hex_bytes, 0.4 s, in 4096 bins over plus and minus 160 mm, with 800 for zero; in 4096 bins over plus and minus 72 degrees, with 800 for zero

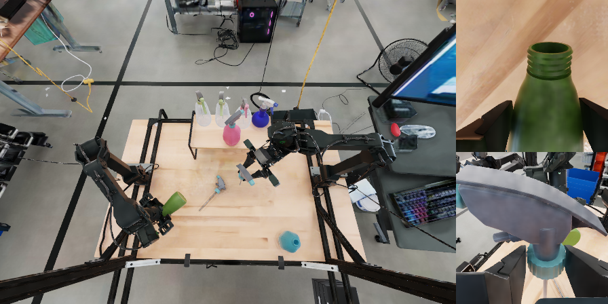R 50 591 184, -80 39 -46, -49 3 87, 28. L -282 846 94, 22 95 21, -67 -1 74, 49. Camera 928, 0 91 42, 100 0 0

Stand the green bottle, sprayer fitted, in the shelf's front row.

800800800800800800FFF7FC7F97FC800800800F19
